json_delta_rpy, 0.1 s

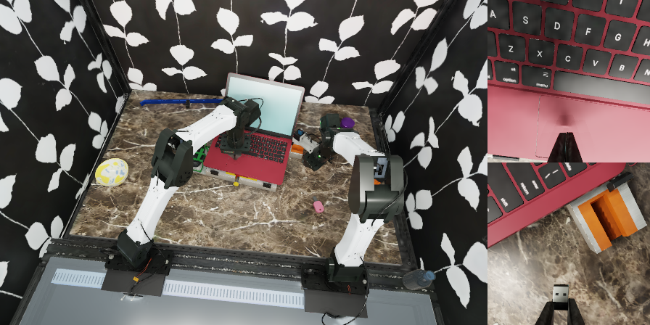R 389 -227 61, 22 25 -94, 75 -67 0, 12. L 385 40 70, -1 0 -100, -1 -100 0, 0. Camera -175 -28 909, 54 4 -84, 9 -100 2

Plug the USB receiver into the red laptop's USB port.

{"right": {"position": {"x": 9.4, "y": 3.1, "z": 2.6}, "rotation": {"roll": 0.2, "pitch": -0.3, "yaw": 1.8}, "grip": 0.00}, "left": {"position": {"x": 0.2, "y": 0.2, "z": -2.6}}}
